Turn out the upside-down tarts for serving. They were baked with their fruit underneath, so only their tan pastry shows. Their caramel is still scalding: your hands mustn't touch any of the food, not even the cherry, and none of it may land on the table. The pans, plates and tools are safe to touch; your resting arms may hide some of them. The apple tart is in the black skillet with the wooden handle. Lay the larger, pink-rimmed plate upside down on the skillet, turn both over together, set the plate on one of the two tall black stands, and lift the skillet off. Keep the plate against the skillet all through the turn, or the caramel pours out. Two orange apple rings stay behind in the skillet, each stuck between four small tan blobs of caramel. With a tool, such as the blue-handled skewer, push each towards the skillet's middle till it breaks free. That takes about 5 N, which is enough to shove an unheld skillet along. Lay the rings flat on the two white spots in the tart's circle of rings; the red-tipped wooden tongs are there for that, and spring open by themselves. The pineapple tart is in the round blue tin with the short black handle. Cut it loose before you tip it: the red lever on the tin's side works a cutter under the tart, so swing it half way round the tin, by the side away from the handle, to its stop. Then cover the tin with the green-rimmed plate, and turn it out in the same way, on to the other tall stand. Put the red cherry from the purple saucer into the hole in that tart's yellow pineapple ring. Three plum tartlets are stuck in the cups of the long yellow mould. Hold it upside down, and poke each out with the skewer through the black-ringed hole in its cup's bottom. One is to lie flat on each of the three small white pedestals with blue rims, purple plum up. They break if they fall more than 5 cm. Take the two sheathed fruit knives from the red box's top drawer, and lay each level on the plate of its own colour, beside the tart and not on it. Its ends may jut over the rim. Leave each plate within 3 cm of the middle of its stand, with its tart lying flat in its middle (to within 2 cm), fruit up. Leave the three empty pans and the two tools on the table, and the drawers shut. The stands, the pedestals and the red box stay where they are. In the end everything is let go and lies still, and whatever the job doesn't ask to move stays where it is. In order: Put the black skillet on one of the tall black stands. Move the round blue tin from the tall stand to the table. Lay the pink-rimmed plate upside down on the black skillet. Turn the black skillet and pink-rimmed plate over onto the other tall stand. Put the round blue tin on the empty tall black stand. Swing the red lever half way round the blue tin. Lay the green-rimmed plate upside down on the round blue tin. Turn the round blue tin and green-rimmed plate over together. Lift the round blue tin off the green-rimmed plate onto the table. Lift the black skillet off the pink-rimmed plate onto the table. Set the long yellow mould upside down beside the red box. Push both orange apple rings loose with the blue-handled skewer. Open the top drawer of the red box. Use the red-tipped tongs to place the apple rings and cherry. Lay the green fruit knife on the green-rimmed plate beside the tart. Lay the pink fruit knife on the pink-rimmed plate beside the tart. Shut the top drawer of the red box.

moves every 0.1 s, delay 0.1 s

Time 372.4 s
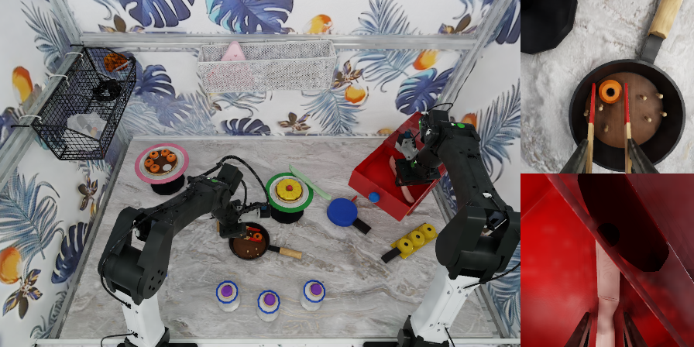C551 R606678381497598521599501510030 L490707359533594505509502400036

hold
hold
L499500500499499500494
L499500500499500500494
hold
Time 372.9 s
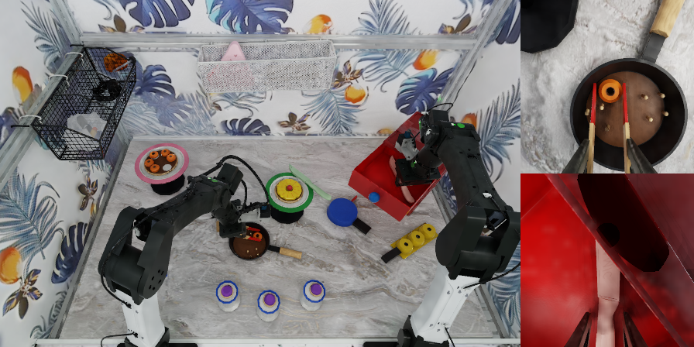C551 R606678381497598521599501510030 L490707359533594505509502400033

hold
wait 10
L500492497502500499500
L500484496504500498500
L498469496508499496500
L496456496511498494500
